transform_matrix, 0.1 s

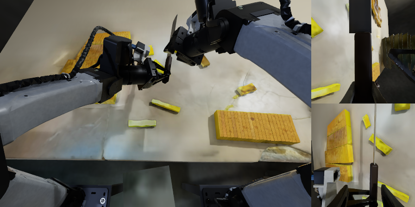R 423 -60 201, 47 46 -76, -11 -82 -56, 51. L 378 -36 148, 34 -83 -44, -8 -49 87, 24. Camera 64 -7 557, 45 1 -89, 0 -100 -1
right matrix: 0.879 -0.106 0.465 0.423 -0.341 -0.821 0.459 -0.060 0.333 -0.562 -0.757 0.201; gripper: 0.051
left matrix: 0.937 -0.082 0.340 0.378 0.258 -0.493 -0.831 -0.036 0.236 0.866 -0.441 0.148; gripper: 0.024

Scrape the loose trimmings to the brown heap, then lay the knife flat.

right matrix: 0.888 -0.149 0.435 0.425 -0.342 -0.846 0.408 -0.061 0.307 -0.512 -0.802 0.178; gripper: 0.052
left matrix: 0.937 -0.102 0.335 0.377 0.247 -0.488 -0.837 -0.038 0.249 0.867 -0.432 0.159; gripper: 0.000
